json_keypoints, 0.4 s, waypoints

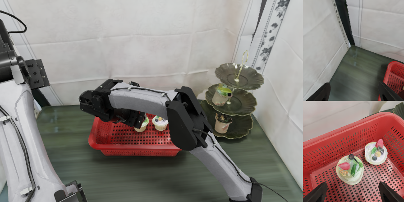R 328 94 131, 65 -38 -66, -49 -87 1, 84. L 211 371 373, 73 40 -55, 47 -88 -1, 75. Camera -236 34 679, 76 -1 -65, -1 -100 0
{"right": {"points": [249.9, 138.9, 210.0, 353.6, 138.9, 130.4, 302.3, 48.7, 131.2]}, "left": {"points": [122.6, 322.9, 438.7, 233.2, 329.1, 372.4, 188.2, 412.7, 373.1]}}

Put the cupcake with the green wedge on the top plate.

{"right": {"points": [258.8, 141.6, 184.5, 363.9, 139.2, 107.2, 313.0, 49.9, 109.1]}, "left": {"points": [117.8, 327.0, 450.5, 230.1, 331.9, 386.8, 185.6, 416.7, 386.9]}}
